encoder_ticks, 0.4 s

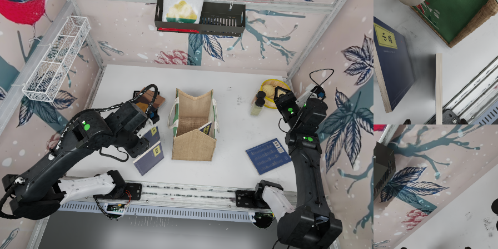R joints -12 53 46 -4 -18 47, 348 -327 305, 97 12 -20, -8 -64 -76, 44. L joints -49 56 76 -87 -2 -4, 125 176 254, 27 -26 -93, -69 -72 0, 38. Camera -147 23 889, 49 0 -87, 5 -100 3
1912,2652,2572,1999,1839,2579,44,1487,2683,2912,1060,2022,2001,38

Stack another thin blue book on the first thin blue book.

1912,2651,2572,1999,1838,2579,44,1449,2664,2788,1153,2005,1953,37
